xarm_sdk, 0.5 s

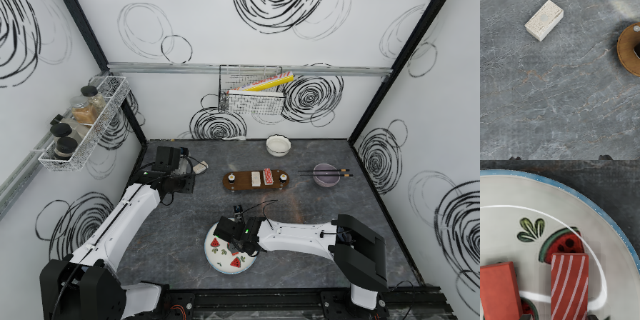R 199 49 38, 34 8 -94, 21 -98 -1, 36. L 355 249 183, 56 -8 -82, -15 -99 0, 49. Camera -57 67 800, 64 -2 -77, -1 -100 1
right.set_servo_cartesian([198.9, 48.7, 38.4, -179.4, -20.3, 12.1])
right.set_gripper_position(335)
left.set_servo_cartesian([355.4, 249.2, 182.8, -179.9, -34.8, -8.6])
left.set_gripper_position(460)

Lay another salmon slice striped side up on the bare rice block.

right.set_servo_cartesian([200.7, 43.7, 26.8, -179.7, -20.0, 12.1])
right.set_gripper_position(332)
left.set_servo_cartesian([355.4, 249.1, 182.8, -179.9, -34.8, -8.6])
left.set_gripper_position(465)
